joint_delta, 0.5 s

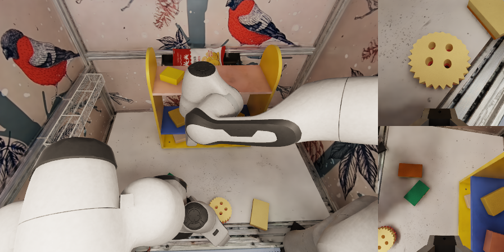R joints -16 -3 19 -121 0 129 4, 359 77 356, 14 13 -98, 99 4 14, 0. L joints -69 14 46 -166 10 191 5, 100 1 84, 19 -22 -96, -76 -65 1, 0. Camera -88 73 894, 64 0 -77, -1 -100 -1

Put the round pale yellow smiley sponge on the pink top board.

R537471460432511533450500
